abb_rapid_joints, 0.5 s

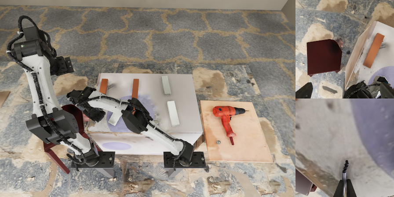R joints 65 151 142 -77 0 98, 216 242 173, 3 6 -100, -53 -84 -7, 5. L joints 23 88 108 -83 0 0, 306 358 457, 43 18 -89, 39 -92 0, 94. Camera -186 -30 1007, 55 -1 -84, 0 -100 2
T_ROB_R: MoveAbsJ [65.3,151.2,142.3,-77.0,0.1,97.9], vmax, fine, tool0;
T_ROB_R: g_MoveTo 4.9;
T_ROB_L: MoveAbsJ [22.5,87.9,108.3,-82.8,-0.2,-0.3], vmax, fine, tool0;
T_ROB_L: g_MoveTo 94.0;

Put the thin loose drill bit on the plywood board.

T_ROB_R: MoveAbsJ [62.9,142.0,141.5,-85.2,0.1,95.2], vmax, fine, tool0;
T_ROB_R: g_MoveTo 0.0;
